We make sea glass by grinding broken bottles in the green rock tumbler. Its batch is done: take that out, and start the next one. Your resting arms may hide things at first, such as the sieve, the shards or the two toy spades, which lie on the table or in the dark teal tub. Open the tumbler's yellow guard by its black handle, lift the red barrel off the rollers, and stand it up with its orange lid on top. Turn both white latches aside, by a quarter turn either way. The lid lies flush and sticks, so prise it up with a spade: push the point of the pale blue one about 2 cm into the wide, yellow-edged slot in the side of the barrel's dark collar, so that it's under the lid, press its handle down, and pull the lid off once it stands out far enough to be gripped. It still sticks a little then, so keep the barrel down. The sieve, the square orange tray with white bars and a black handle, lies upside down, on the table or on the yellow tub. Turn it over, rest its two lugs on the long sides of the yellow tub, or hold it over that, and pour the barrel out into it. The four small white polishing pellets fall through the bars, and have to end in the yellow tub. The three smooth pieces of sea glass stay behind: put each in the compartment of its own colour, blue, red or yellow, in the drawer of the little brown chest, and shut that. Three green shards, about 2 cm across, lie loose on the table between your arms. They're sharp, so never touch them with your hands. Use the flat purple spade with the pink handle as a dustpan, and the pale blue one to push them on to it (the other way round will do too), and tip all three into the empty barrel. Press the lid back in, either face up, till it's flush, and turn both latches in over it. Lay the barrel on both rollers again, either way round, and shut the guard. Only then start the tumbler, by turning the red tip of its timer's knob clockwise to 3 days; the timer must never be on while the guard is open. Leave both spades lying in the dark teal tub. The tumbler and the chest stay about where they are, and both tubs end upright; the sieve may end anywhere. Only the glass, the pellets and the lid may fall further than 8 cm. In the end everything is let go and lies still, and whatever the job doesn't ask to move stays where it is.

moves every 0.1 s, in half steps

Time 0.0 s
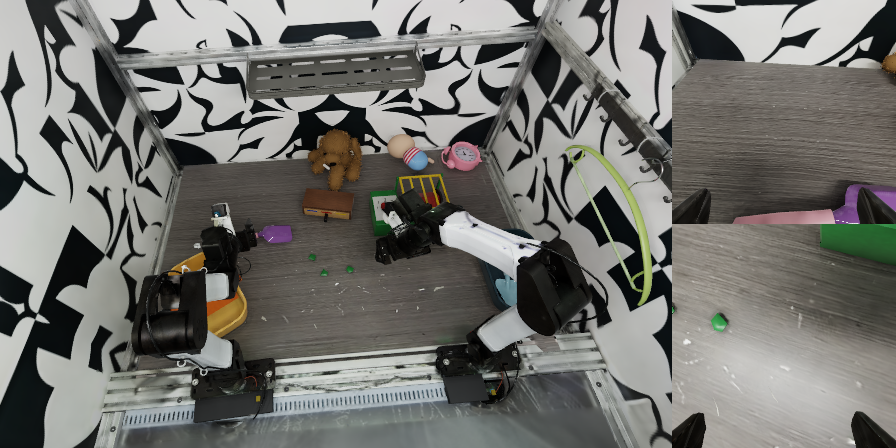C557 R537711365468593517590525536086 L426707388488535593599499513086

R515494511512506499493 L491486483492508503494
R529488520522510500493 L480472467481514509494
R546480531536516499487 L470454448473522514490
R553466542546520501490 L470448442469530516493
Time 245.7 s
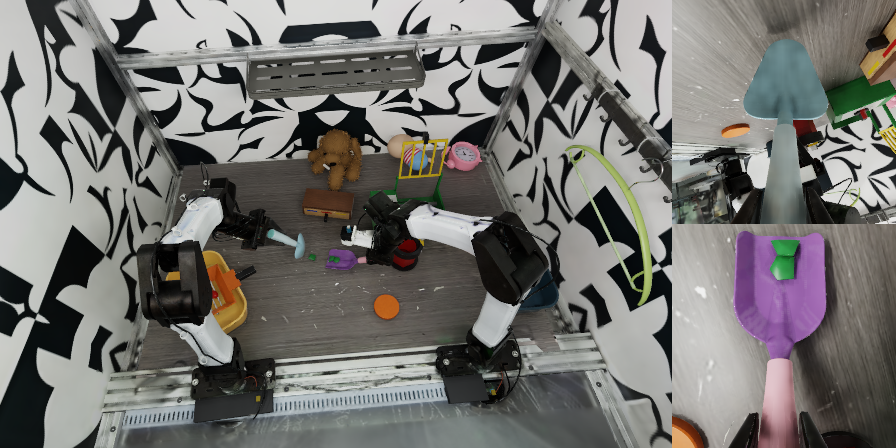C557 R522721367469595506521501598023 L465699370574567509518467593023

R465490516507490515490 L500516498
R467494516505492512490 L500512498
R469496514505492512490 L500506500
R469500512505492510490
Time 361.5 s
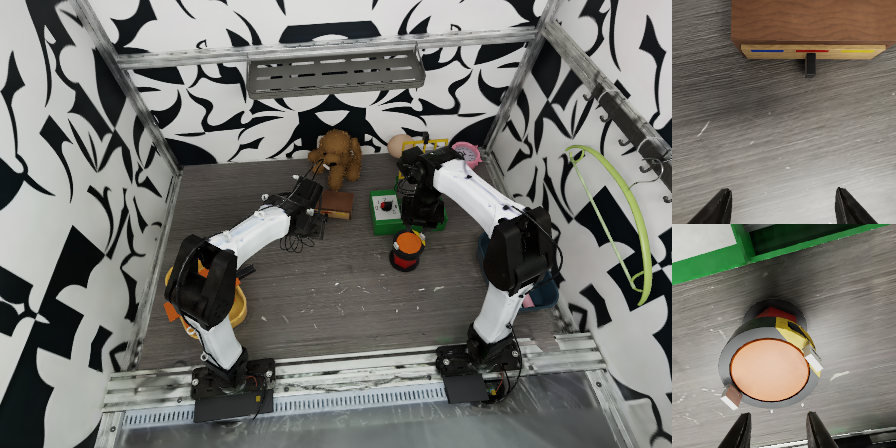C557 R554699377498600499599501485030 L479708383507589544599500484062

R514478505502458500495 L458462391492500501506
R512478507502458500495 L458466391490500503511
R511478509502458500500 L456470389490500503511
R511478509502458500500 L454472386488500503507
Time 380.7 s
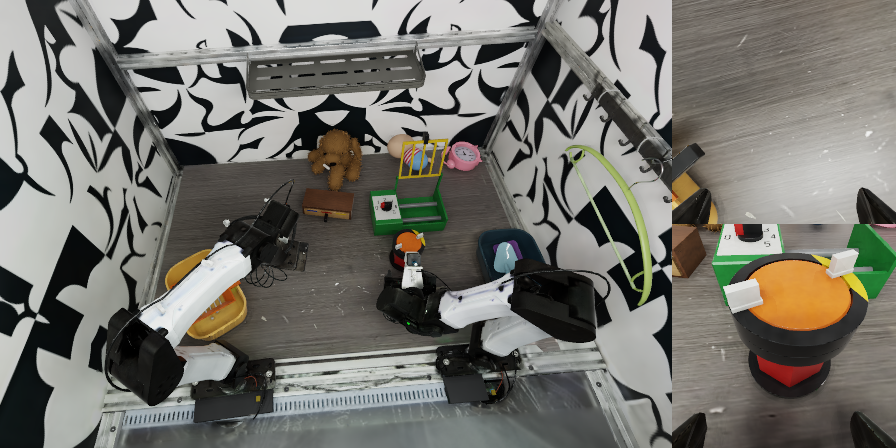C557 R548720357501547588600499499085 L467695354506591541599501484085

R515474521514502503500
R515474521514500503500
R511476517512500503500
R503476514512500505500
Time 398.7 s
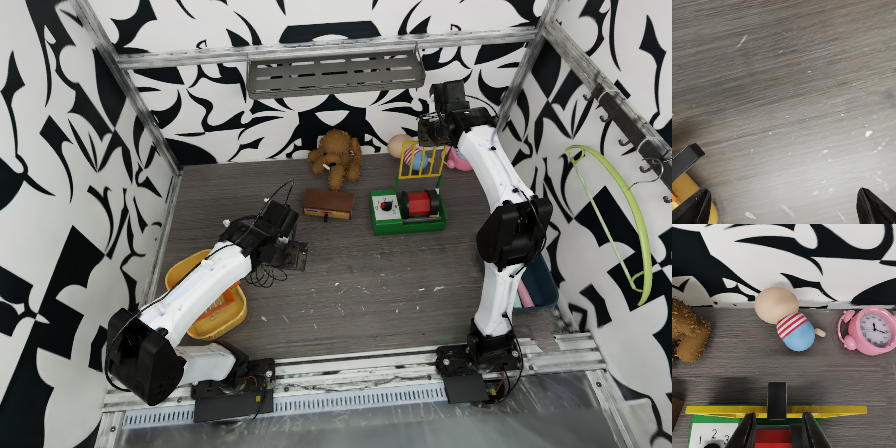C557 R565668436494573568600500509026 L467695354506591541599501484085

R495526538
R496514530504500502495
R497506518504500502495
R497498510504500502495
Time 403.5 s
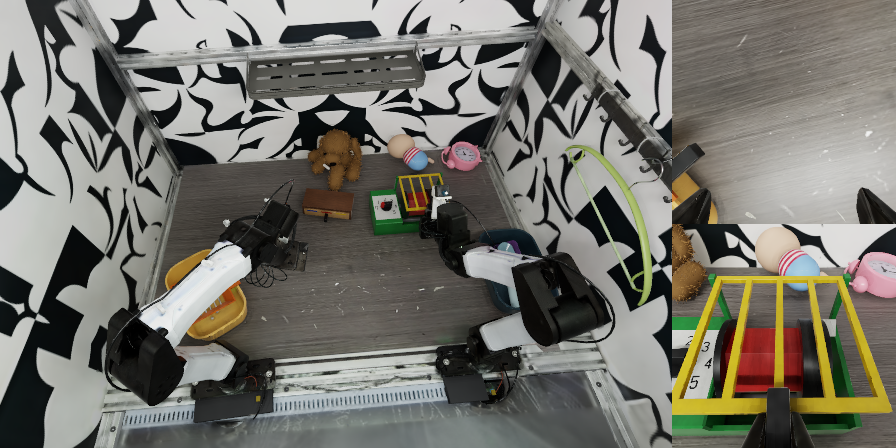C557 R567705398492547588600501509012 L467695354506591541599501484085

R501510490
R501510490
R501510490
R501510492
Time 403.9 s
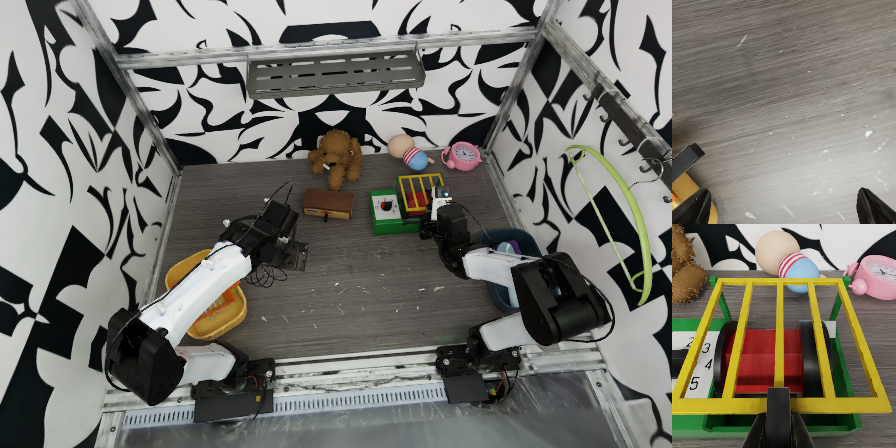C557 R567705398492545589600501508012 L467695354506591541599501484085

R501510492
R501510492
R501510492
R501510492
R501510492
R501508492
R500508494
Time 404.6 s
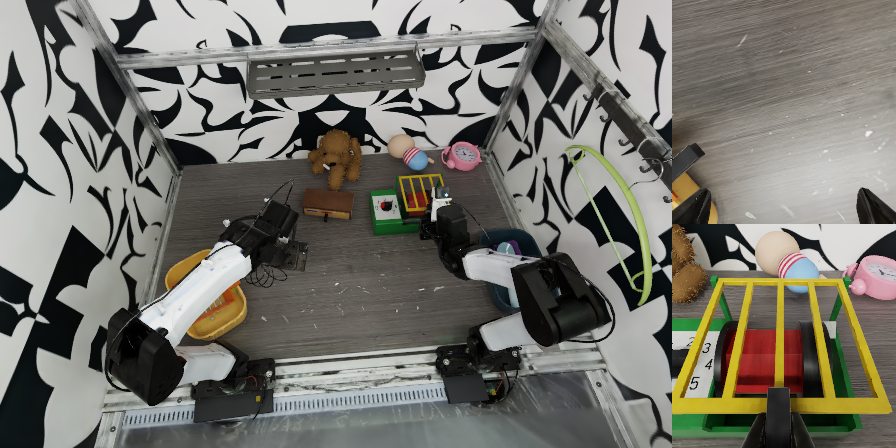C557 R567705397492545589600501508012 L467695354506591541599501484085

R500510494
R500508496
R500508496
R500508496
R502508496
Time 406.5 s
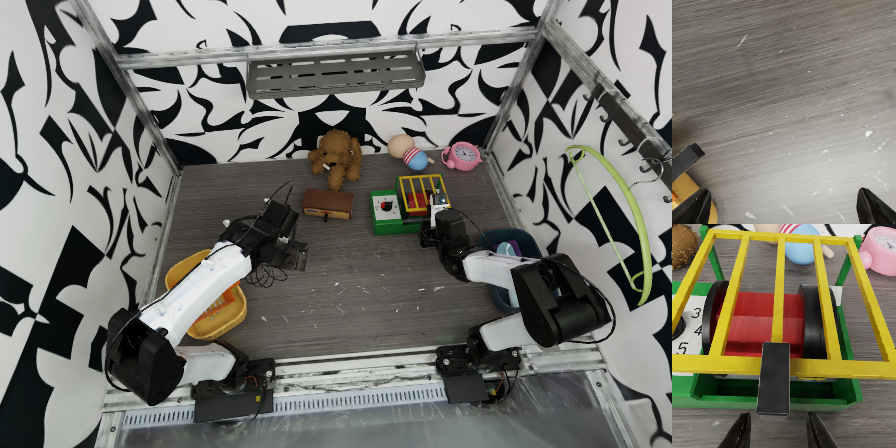C557 R568712393493554584599497510032 L467695354506591541599501484085

R494460524518502507500
R492454528519502509500
R492454528519502509500
R494444502517502509500
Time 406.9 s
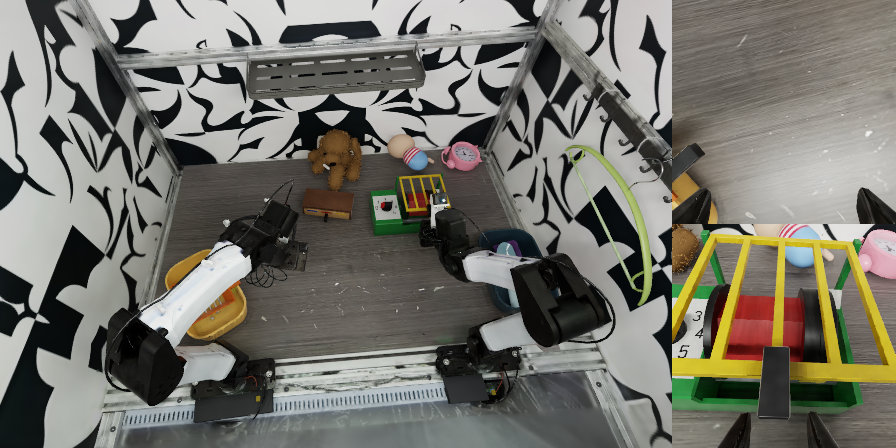C557 R568710394493552585599497510032 L467695354506591541599501484085

R496440472514502507500
R482446449506494498500
R469468434495488490500
R458510437480482477500
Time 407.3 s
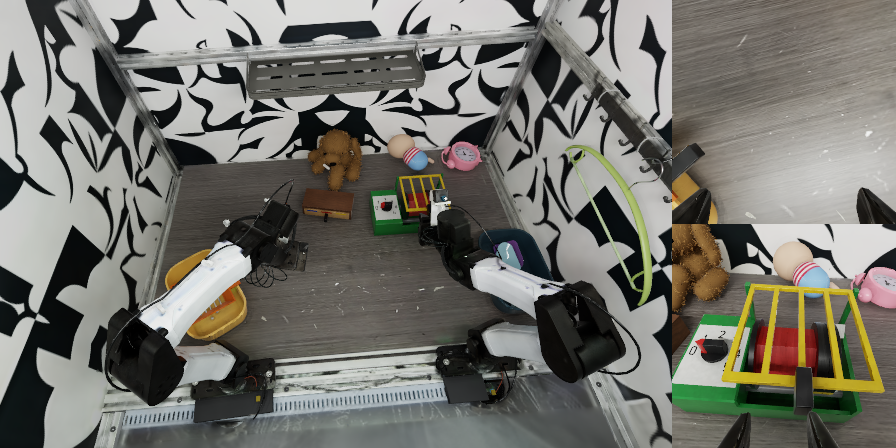C557 R563699389487546588599498516032 L467695354506591541599501484085

R456532447472478466500
R458526467473476460500
R459514481477474458500
R467516492477472458500
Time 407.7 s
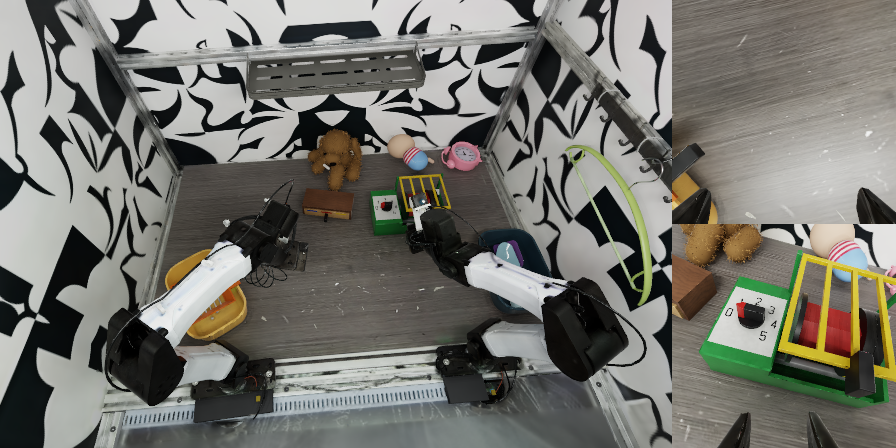C557 R553701385483558580594485531032 L467695354506591541599501484085

R469518492477470456500
R472520496475468456500
R468518496475466458500
R472518498475464458500
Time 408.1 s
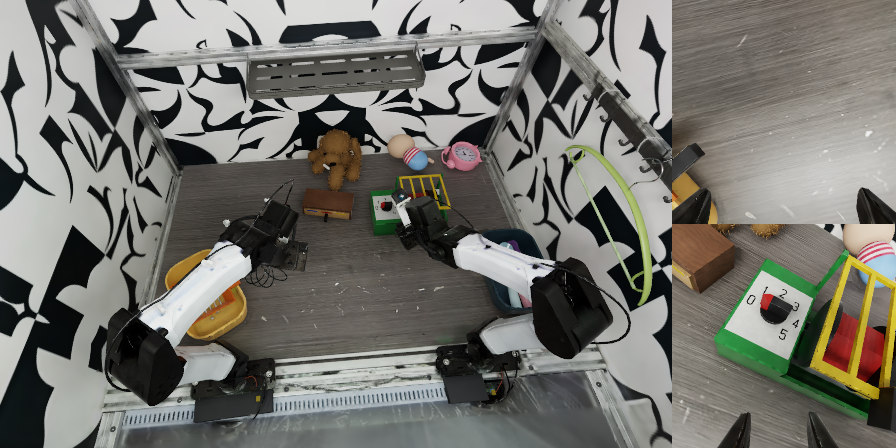C557 R548702387484569571584472546032 L467695354506591541599501484085

R472518498475462458500
R474520500475462458500
R476518500473462460500
R478518500473460460495
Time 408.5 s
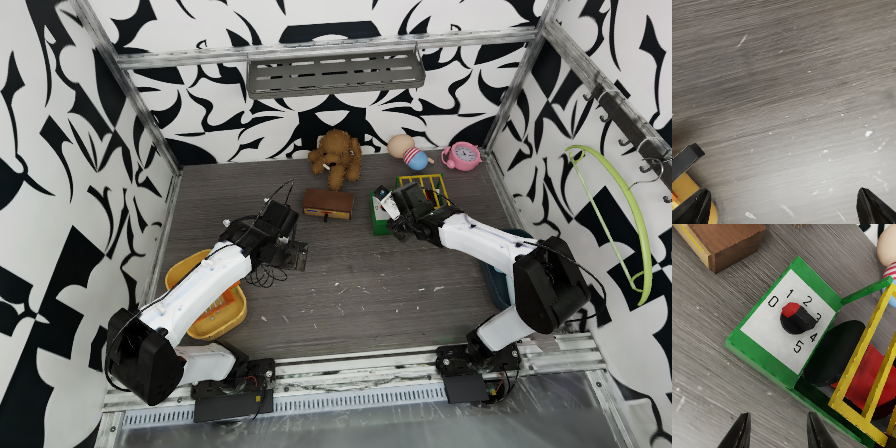C557 R542703391487578561569464562031 L467695354506591541599501484085

R478518498473460460495
R480520499473460458500
R480522497471460458500
R484520497471460458500
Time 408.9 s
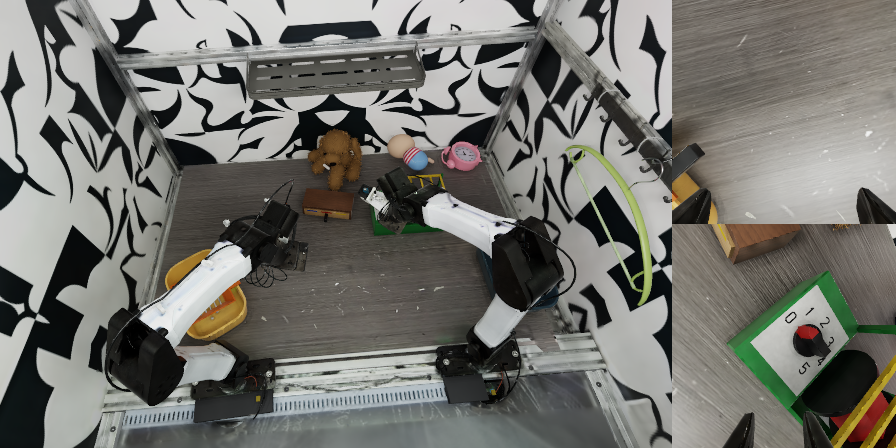C557 R537704395492586550550460577028 L467695354506591541599501484085

R488520499471462458500
R494518502469462458500
R498520504469460456500
R504520506469460456500
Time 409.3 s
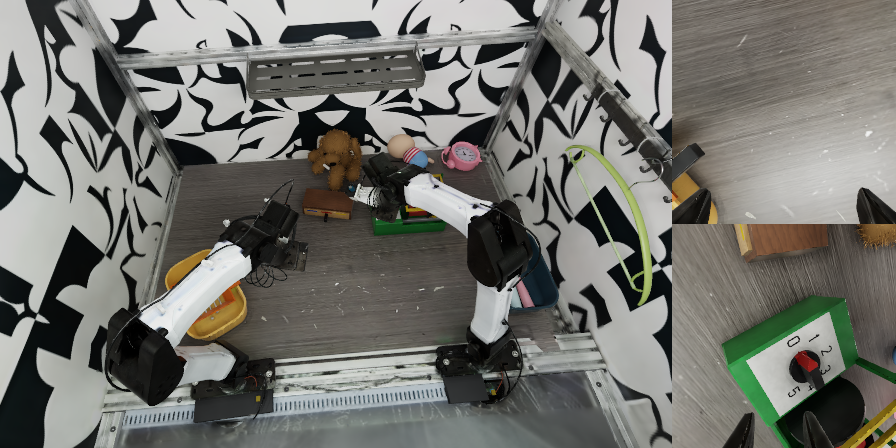C557 R532705401498591540529462588028 L467695354506591541599501484085

R510520507467460454500
R519518513469464456500
R529518512471468460500
R536518507473474462500
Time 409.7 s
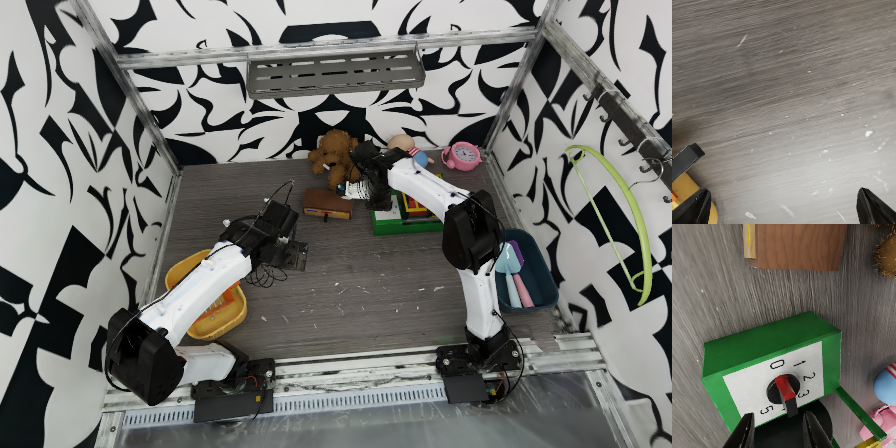C557 R529706407506594533508467594028 L467695354506591541599501484085

R538516495476482470500
R538514495480486473500
R535512490482488477500
R530510496483488479500
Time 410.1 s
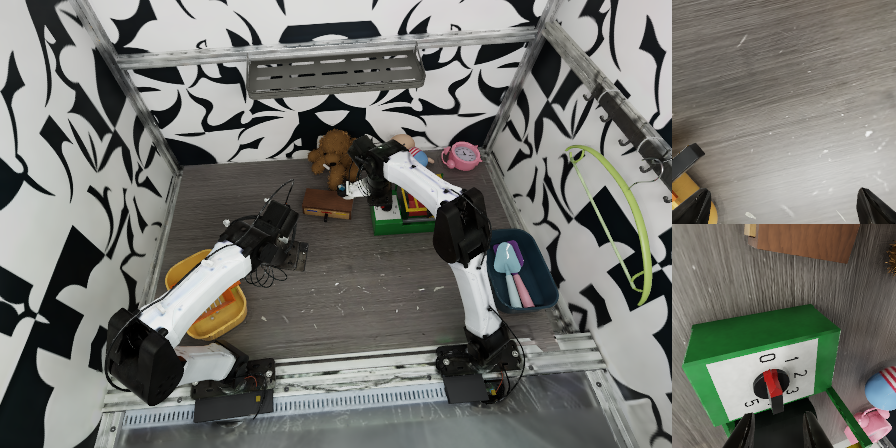C557 R531707410512595529498471596028 L467695354506591541599501484085

R530512498483490481500
R530514498483490481500
R530514498483490481500
R529514492485492481500
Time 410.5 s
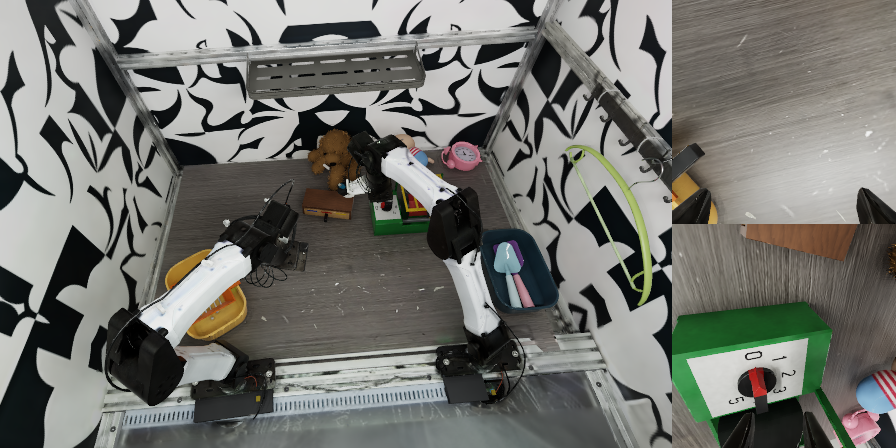C557 R532707413515595528493473596028 L467695354506591541599501484085

R527512486485494485500
R525512482487498487500
R523512484489498489500
R521512483489500489500
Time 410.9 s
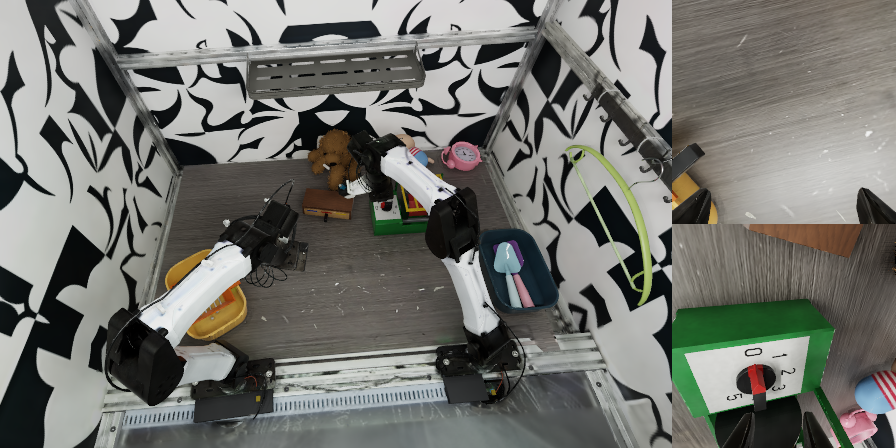C557 R532707413516595526491475596028 L467695354506591541599501484085

R521512483489500489500
R519512487491500491500
R513506491494500494500
R506502494
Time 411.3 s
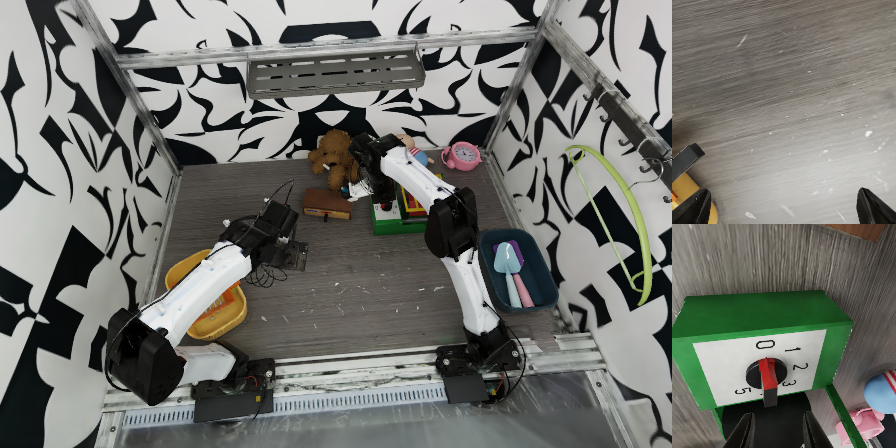C557 R535709412520595523490479597028 L467695354506591541599501484085

R502500496
hold
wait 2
R506520500498498500500
R514540503498496500500
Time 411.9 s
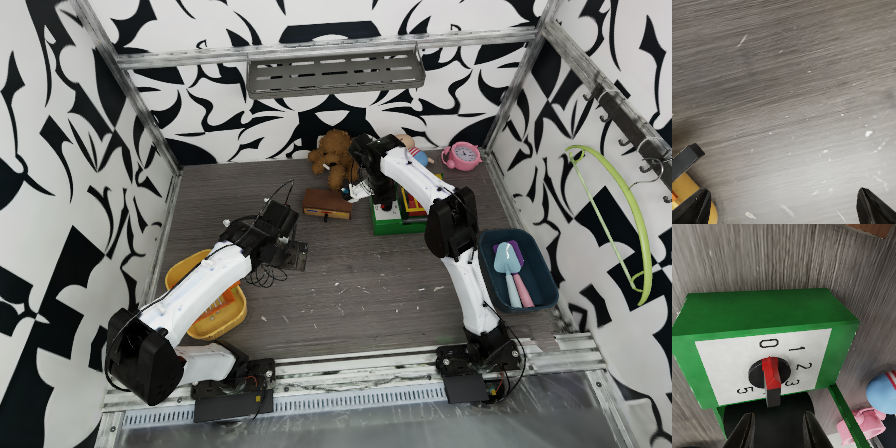C557 R536711411521595521489481598028 L467695354506591541599501484085

R516550507
R513540517
R500510522510498507495
R493496518510498507495
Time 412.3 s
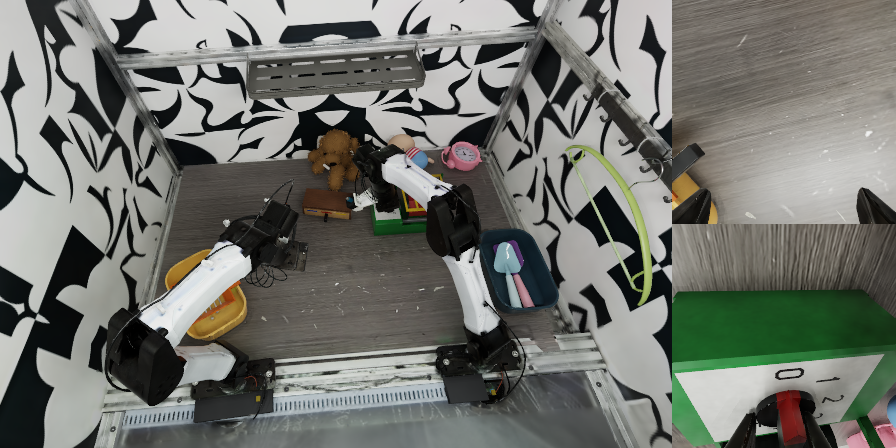C557 R539719411524595518488484598026 L467695354506591541599501484085

R491488513508498507494
R491488511508500507495
R491488511508500507495
R491488511517540515507
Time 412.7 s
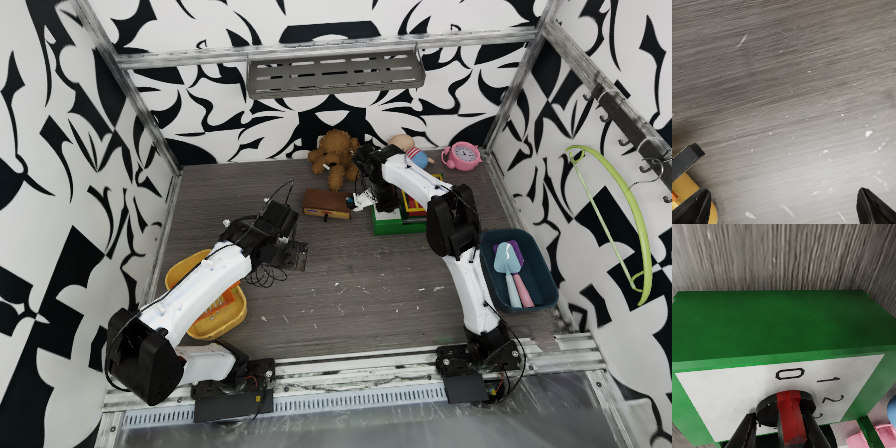C557 R539719411524595518488484598025 L467695354506591541599501484085

R491490511524582526500
R491490511534620534500
R491490511537640539500
R493490514541652541500
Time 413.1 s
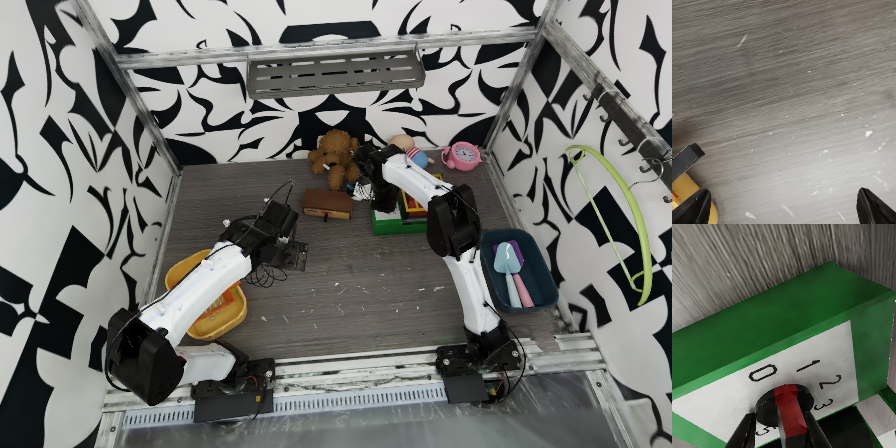C557 R539718410522596517536476590026 L467695354506591541599501484085

R495490516541658541500
R497490518543660539500
R499490520543662539500
R503490520543662537500
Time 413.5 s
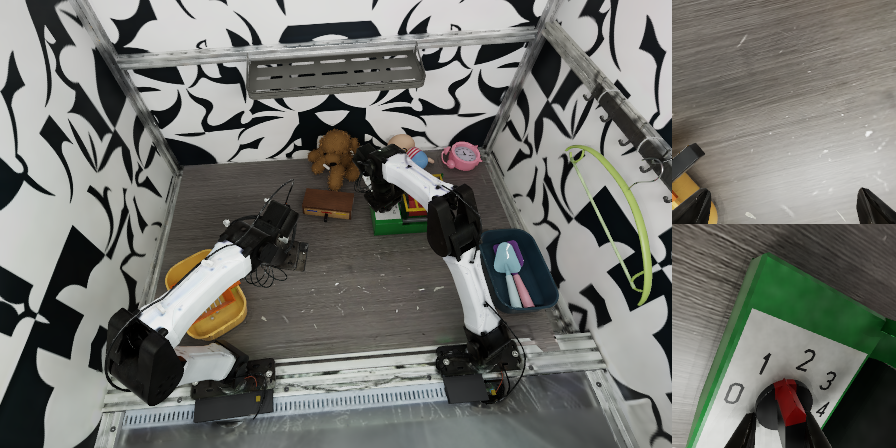C557 R538718410518597517589477539026 L467695354506591541599501484085

R505490520542662535500
R509490519542662533500
R513490517540662533500
R515490515532634524500
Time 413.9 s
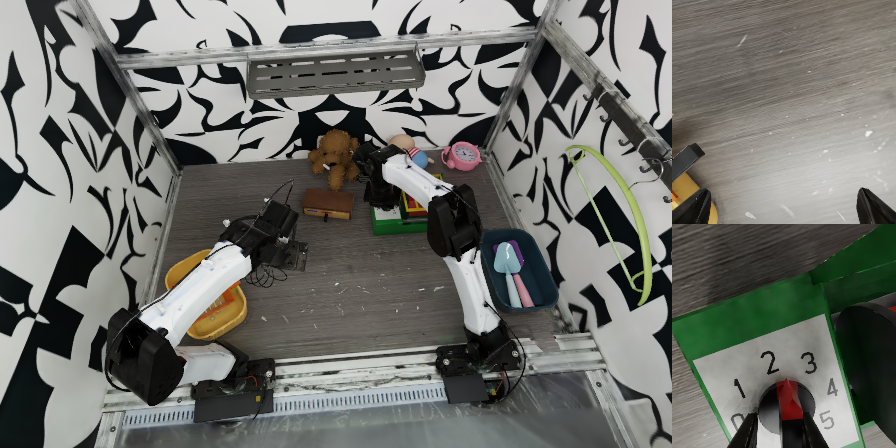C557 R538718411516597521594492466023 L467695354506591541599501484085

R517490511525608518500
R517492509517570509507
R516492507512544505500
R514494507508526501500
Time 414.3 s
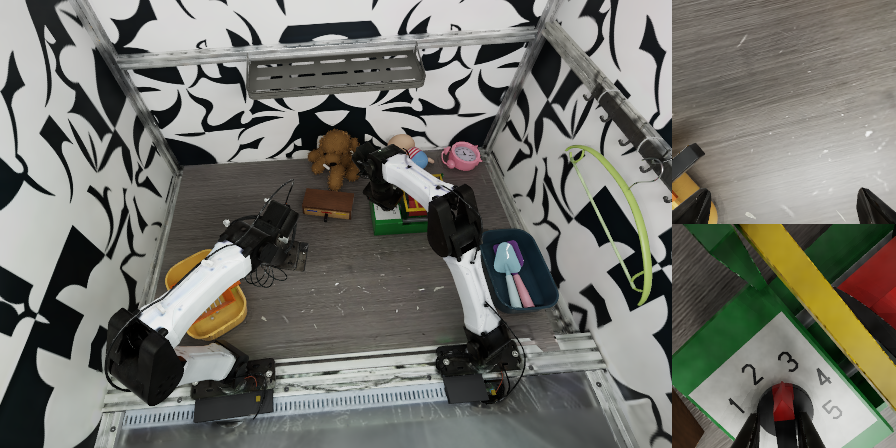C557 R539718412517596522578501438021 L467695354506591541599501484085

R514494507506518498507
R514494507506512498500
R514494505504510496500
R512494505504506498514
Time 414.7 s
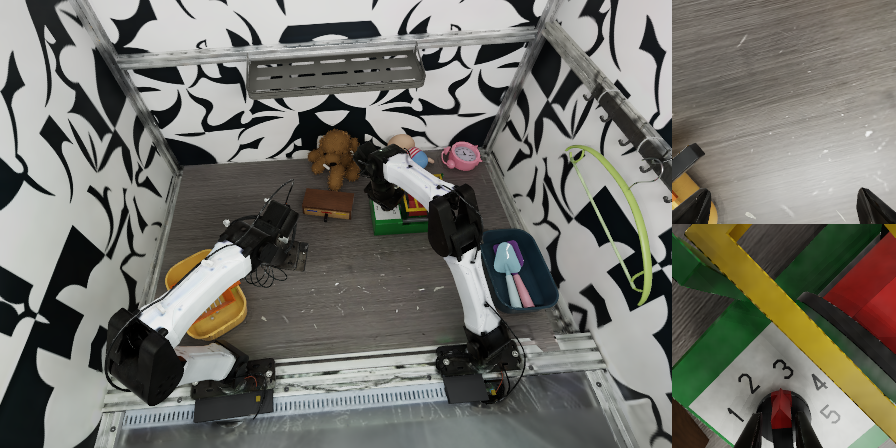C557 R540717412518596523575502433021 L467695354506591541599501484085

R506494500502504498510
R502496498
R500494498
R498496496
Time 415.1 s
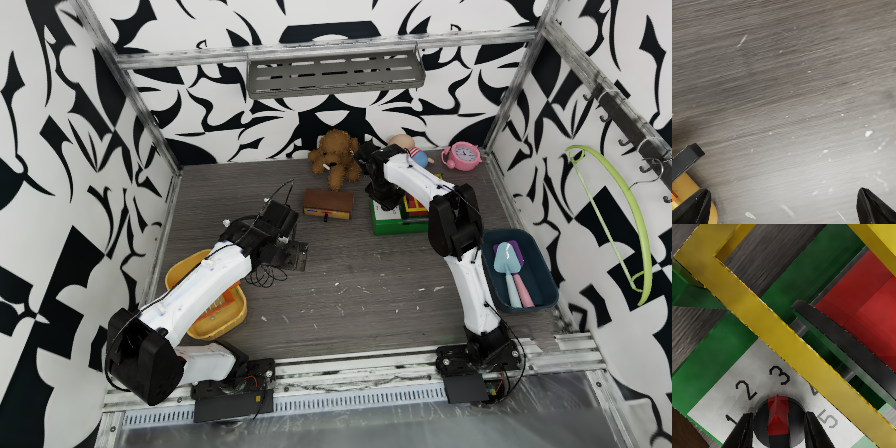C557 R541717413519595524573502432029 L467695354506591541599501484085

R498496496
R498496496
R493468491
R487444485
R474430466500500500508
R460428449502500502508
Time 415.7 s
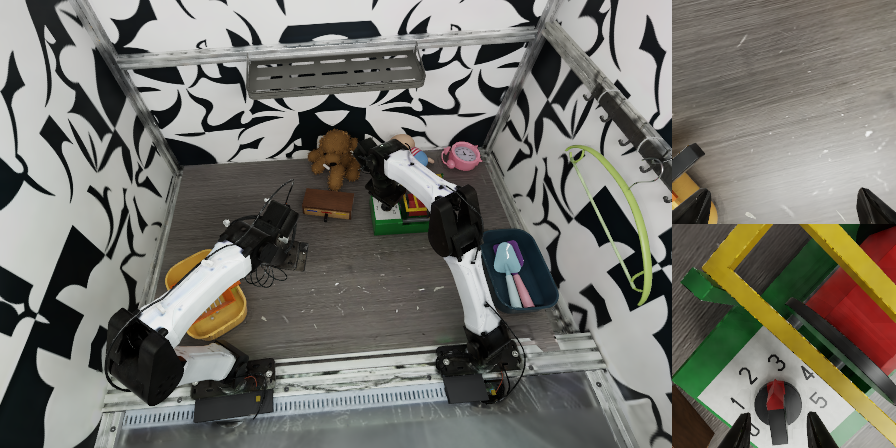C557 R540712411519595523573502432034 L467695354506591541599501484085

R460448445500498500505
R465464433498498500517
R475476426498500500516
R480482412498502498508
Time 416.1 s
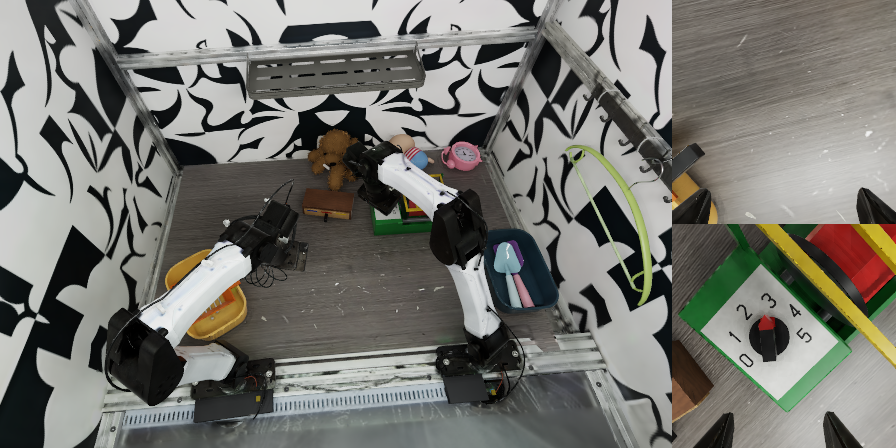C557 R534706400519595523574502433052 L467695354506591541599501484085

R482486437
R492482441502502502518
R510484439502504502518
R519480423500502500509
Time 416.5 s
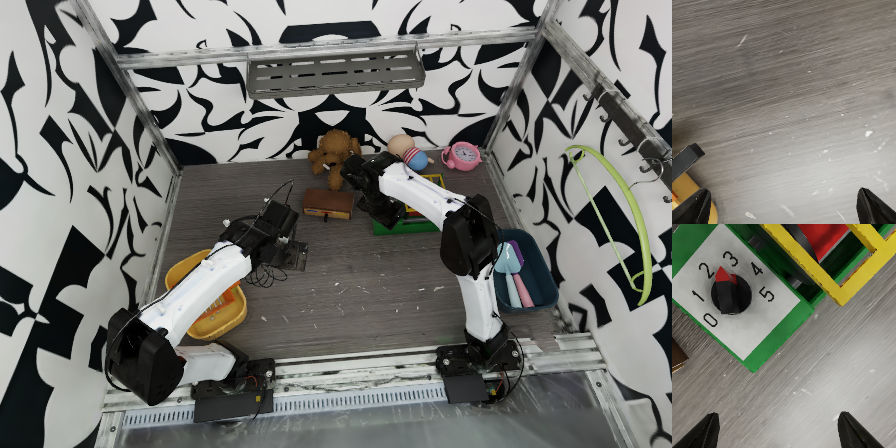C557 R535704389520596522574500432070 L467695354506591541599501484085

R506478446
R508478450504500504513
R522486445502500502513
R537488428500502500507
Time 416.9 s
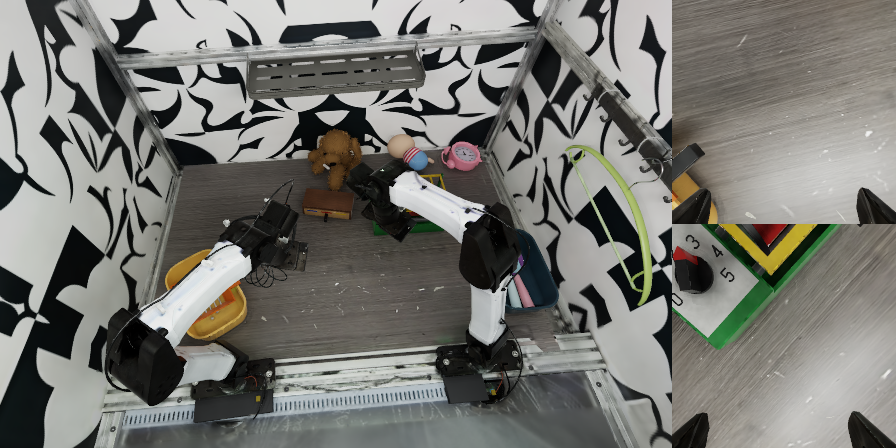C557 R539700379520596522573501432082 L467695354506591541599501484085

R521484451
R529482462
R542488469
R555494464
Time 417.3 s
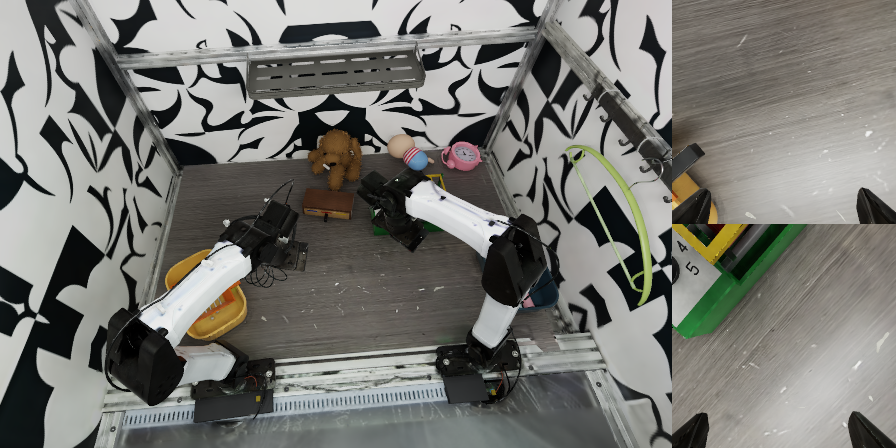C557 R545697371519595523573503432082 L467695354506591541599501484085

R546488473
R541492487
R536498495
R532502496496494496500
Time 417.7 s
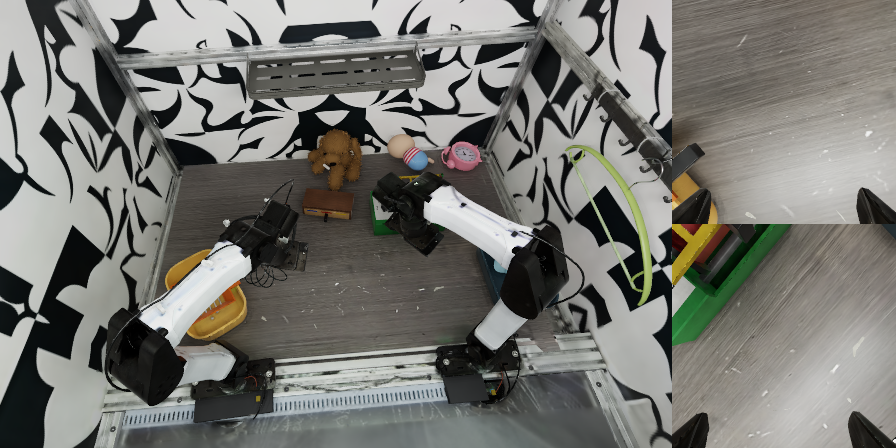C557 R552695368518595524572504430082 L467695354506591541599501484085

R526502500498494498500
R520500499498492498500
R518500499498494498500
R516500501498494500500
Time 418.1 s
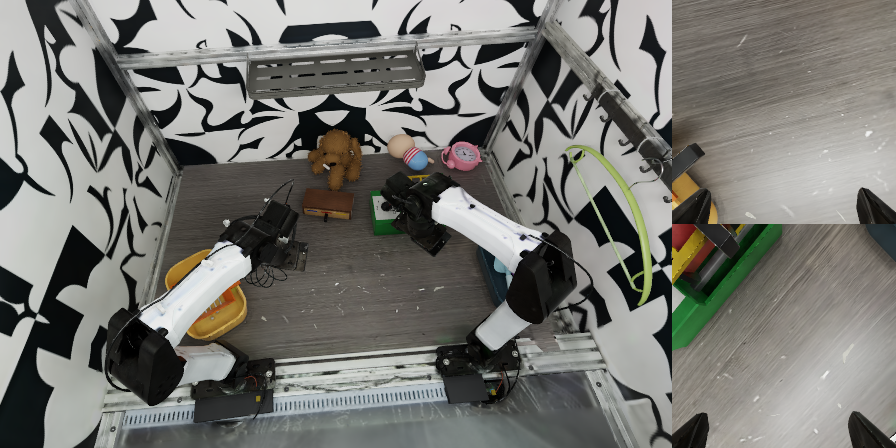C557 R556695367519595524572503431082 L467695354506591541599501484085

R516502501
R516502499
R508502501498494500500
R502504502498494500500
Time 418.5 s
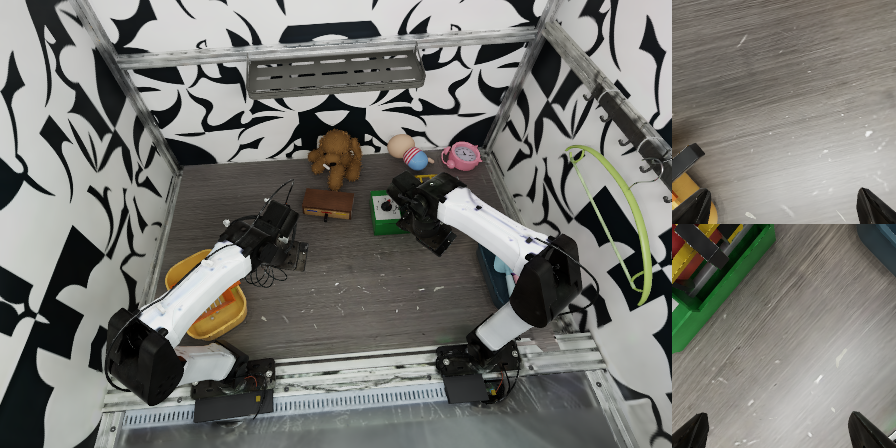C557 R559694367519595524572503431082 L467695354506591541599501484085

R498504502
R498506502
R498506502
R498506502
